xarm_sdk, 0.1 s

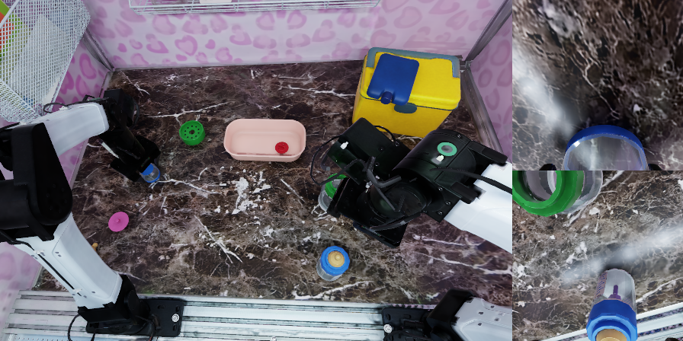R 167 -137 175, 10 11 -99, -45 -88 -14, 67. L 342 348 24, -1 0 -100, 87 -50 -1, 51. Camera -4 -8 699, 46 9 -88, 4 -100 -8
right.set_servo_cartesian([166.6, -136.5, 174.9, -171.7, -2.0, -27.4])
right.set_gripper_position(615)
left.set_servo_cartesian([342.4, 347.7, 24.0, -179.4, 0.2, 60.2])
left.set_gripper_position(469)

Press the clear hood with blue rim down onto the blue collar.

right.set_servo_cartesian([166.5, -136.6, 174.8, -171.7, -2.0, -27.4])
right.set_gripper_position(614)
left.set_gripper_position(96)
